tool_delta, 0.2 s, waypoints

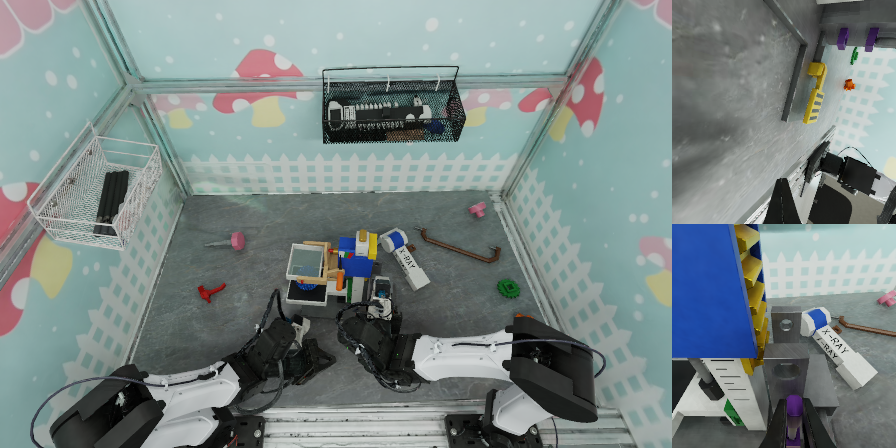R 104 745 392, 10 25 96, 99 0 -10, 13. L -9 838 266, 80 55 23, 52 -83 19, 0. Camera 892, 0 77 63, 100 0 0

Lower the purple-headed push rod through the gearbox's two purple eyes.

R495500502500500500487 L500500500
